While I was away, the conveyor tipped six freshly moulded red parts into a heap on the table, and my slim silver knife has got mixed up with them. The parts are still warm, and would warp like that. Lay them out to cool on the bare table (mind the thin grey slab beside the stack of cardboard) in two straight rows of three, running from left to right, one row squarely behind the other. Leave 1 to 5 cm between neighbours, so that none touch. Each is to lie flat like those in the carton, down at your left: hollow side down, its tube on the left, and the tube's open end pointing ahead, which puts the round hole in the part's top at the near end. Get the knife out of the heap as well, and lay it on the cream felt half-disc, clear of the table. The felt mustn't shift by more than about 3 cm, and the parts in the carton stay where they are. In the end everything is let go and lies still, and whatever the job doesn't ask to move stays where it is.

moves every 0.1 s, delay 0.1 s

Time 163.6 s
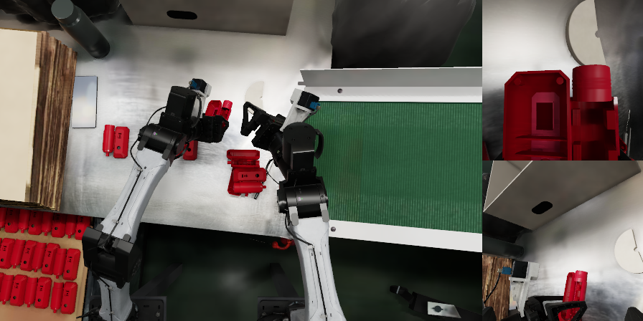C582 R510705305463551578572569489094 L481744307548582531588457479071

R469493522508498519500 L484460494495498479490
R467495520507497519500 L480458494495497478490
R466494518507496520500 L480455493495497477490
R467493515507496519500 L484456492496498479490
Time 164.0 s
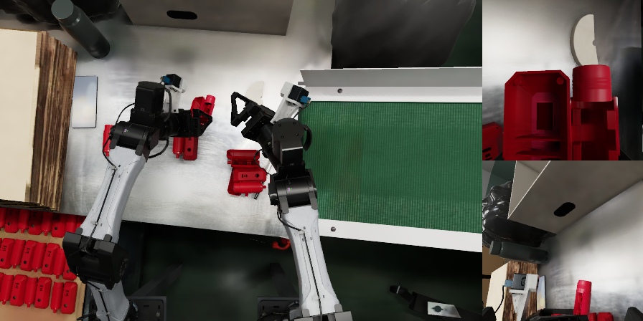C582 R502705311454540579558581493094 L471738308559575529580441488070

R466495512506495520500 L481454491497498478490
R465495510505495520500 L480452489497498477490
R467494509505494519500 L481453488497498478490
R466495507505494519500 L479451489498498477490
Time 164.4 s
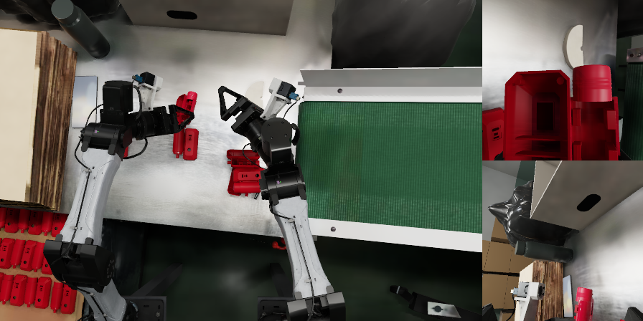C582 R493707314445529578542591497094 L461731307569566531570429496070

R467495504505493520500 L479450487498499477490
R468495502504493519500 L480451486498499477490
R466495499504491520500 L479450484499499477490
R465495497504490520500 L479448482500499477490
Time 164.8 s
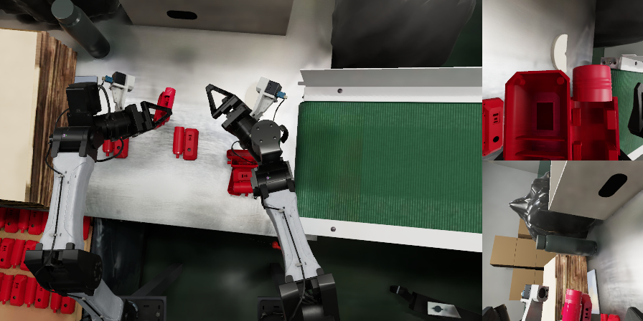C582 R485708315438519576528596499094 L452724306576556533559419502070

R469495495504491519500 L483451483500500479490
R466497491503489520500 L488454484501501481490
R464497487502487522500 L492459485502502483490
R462498482502485523500 L499466487502503486490
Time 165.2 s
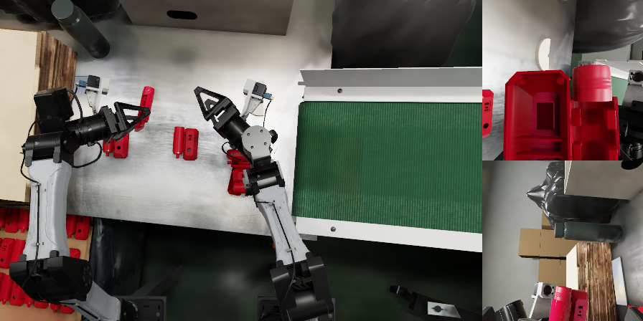C582 R475710313428504569507600501094 L443715304582544537545411506070

R464499479501485522500 L503471488502504489490
R472496480502487518500 L506475490503504492490
R478492482502489515500 L507477491503504493490
R482491483503490513500 L506477492503503494490
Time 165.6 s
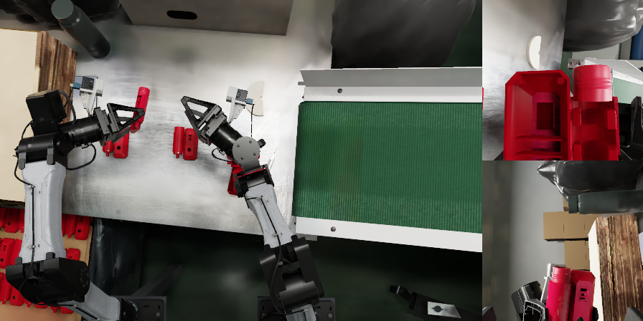C582 R467712309421494561490600498094 L442714303584541536541409507070

R484494484502491511500 L506478493503503494490
R485499485501492509500 L505480494503502495490
R487502487501493507500 L504484495503502497490
R489501490501494505500 L502491498
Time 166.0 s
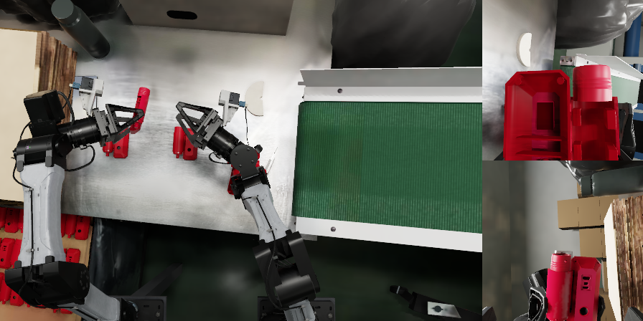C582 R463710305418485555480598497094 L443709301586536535537407504070

R490502491501495504500 L501498500
R490503490501495504500 L500502501
R489504489500495504500 L500502502
R490505490500495503500 L500502502
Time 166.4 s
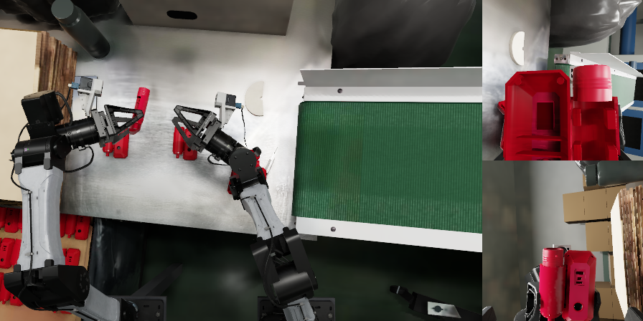C582 R462710303417481552475597496094 L444707300587535535536407503070

R492504493500496502500 L500502502
R494503496501497501500 L500502502
R495504497 L500502502
R495505498 L500503502
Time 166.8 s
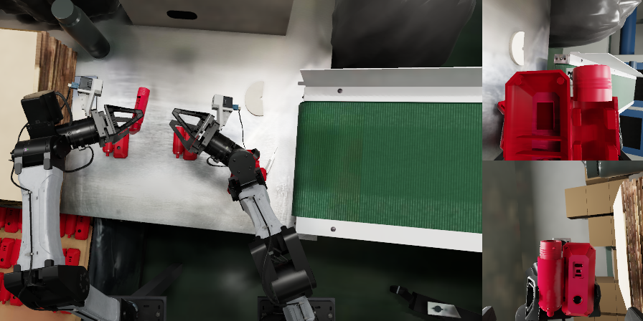C582 R461710301416480550474596495094 L444707300587535535536407503070

R495504498 L500503501
R496503498 L500504501
R497500498 L500504501
R498499499 L500504501
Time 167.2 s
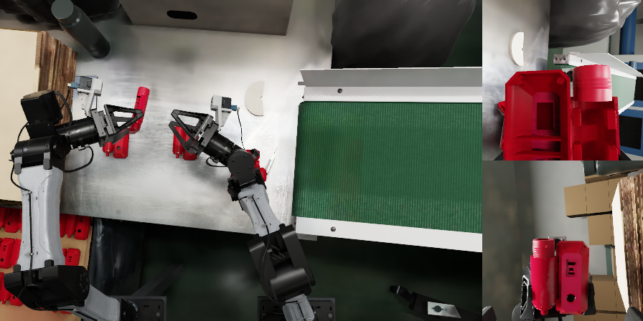C582 R460712301415480549474596495094 L444707301587535535536407502070

L499504501
L500503501
L500503501
L500503501
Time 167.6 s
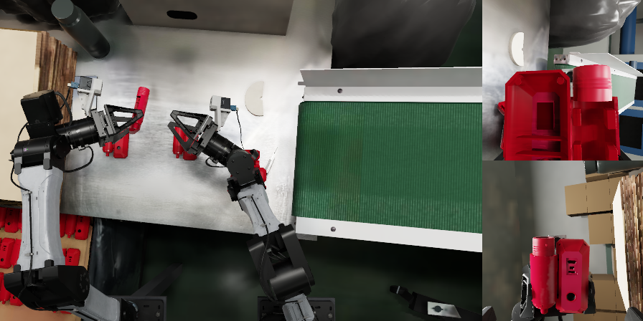C582 R460712301415479548474596495094 L444707301587535535536407502070

L499503501
R491497505500501500500 L499503501
R482494510 L499503501
R472491515500502500500 L500503501
R470491518499504500500
R477495518498505499500
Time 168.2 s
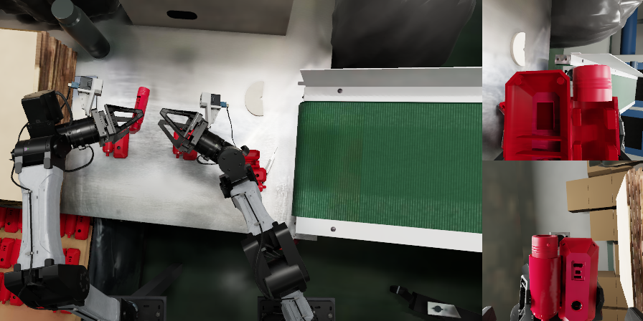C582 R453709302414478546473596496094 L444708301587535535537407503070

R483499518497506498500
R489502519497506498500
R491501518498505498500
R492501516498504498500
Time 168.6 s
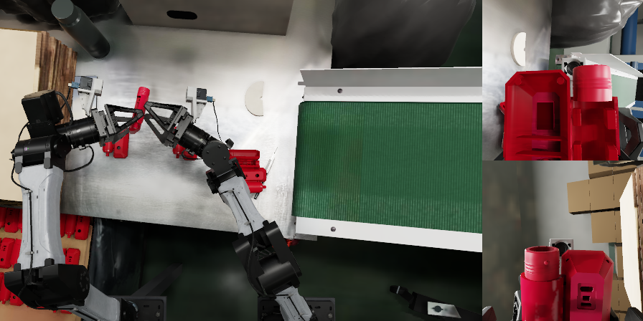C582 R445707305415478548473596496094 L444708301587535535537407503070

R493501514499504498500
R493500512499503498500
R493500511499503499500
R493500510499503499500
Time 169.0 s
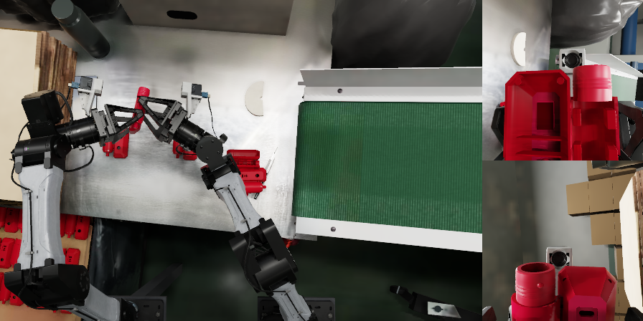C582 R443707307415478548473596495094 L444708301587535535537407503070

R494500510499503499500
R497500509499503498500
R500500508500503498500
R501500507500503499500
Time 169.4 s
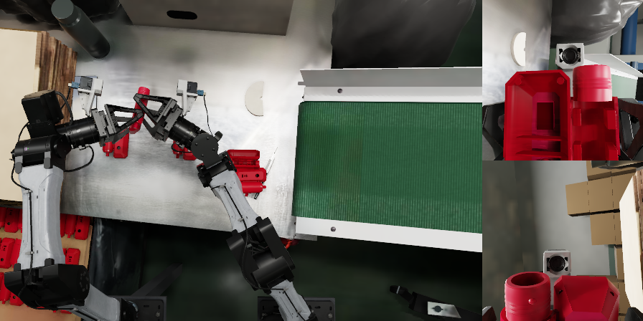C582 R440707309415479548473596495094 L444708301587535535537407503070

R501500506500503499500
R502499506500503499500
R502499506500503499500
R501499505
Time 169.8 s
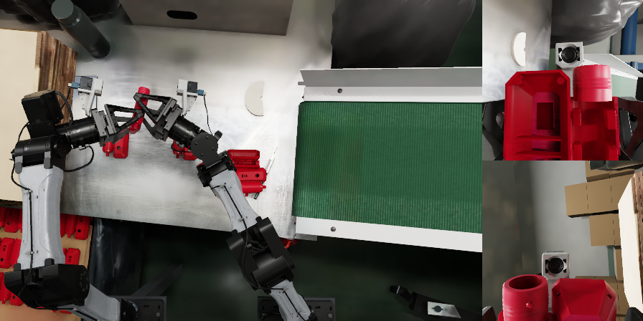C582 R440707309415479549474596495094 L444708301587535535537407503070

R501499503
R501500502
hold
hold
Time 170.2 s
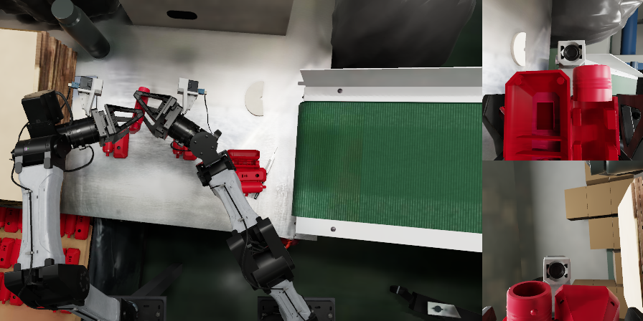C582 R441707310416480550474597495094 L444708301587535535537407503070

hold
hold
R500499500500500500467
R500499500500500500467
